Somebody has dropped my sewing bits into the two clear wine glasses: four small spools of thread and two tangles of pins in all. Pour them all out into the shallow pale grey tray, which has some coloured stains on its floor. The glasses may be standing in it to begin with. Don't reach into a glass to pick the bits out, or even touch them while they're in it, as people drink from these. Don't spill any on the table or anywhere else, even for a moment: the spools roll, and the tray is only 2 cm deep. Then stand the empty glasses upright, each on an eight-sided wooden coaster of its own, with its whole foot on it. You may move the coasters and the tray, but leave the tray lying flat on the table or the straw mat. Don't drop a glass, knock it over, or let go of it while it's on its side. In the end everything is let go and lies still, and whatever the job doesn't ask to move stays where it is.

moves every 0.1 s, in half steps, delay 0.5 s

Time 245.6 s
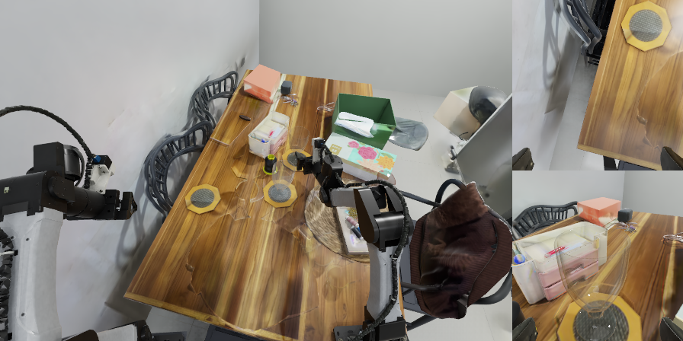C550 R550672421475512596597500525092 L410633330499590544600500502093

hold
hold
hold
hold
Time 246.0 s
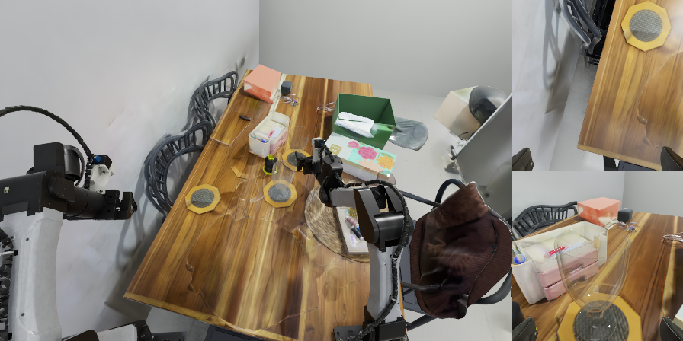C550 R550672421475512596597500525092 L410633330499590544600500502093

hold
hold
hold
hold
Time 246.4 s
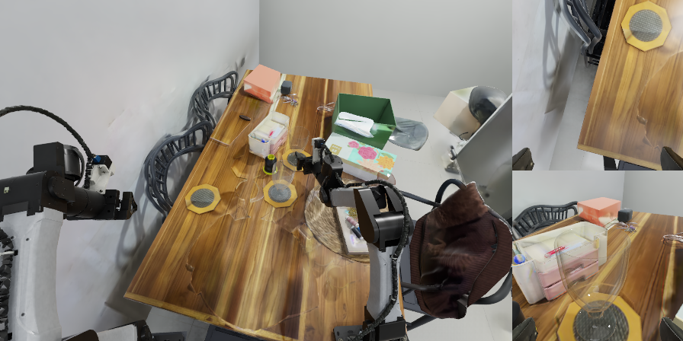C550 R550672421475512596597500525092 L410633330499590544600500502093

done
